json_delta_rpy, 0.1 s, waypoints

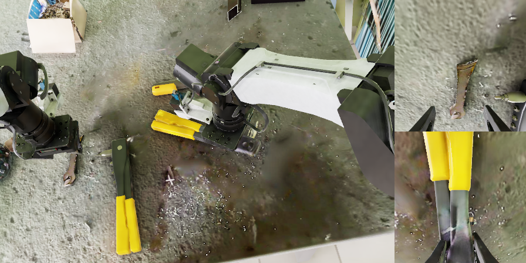R 347 -21 33, 8 8 -99, 81 -59 2, 31. L 384 314 44, 2 0 -100, -5 -100 0, 60. Camera 3 -3 718, 48 5 -88, -15 -98 -14

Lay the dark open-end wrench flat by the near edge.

{"right": {"position": {"x": 2.1, "y": 10.1, "z": -13.2}, "rotation": {"roll": 2.3, "pitch": -0.6, "yaw": 1.1}, "grip": 0.00}, "left": {"position": {"x": -5.8, "y": -1.9, "z": -1.5}, "rotation": {"roll": 0.1, "pitch": 1.7, "yaw": -2.3}, "grip": 0.63}}
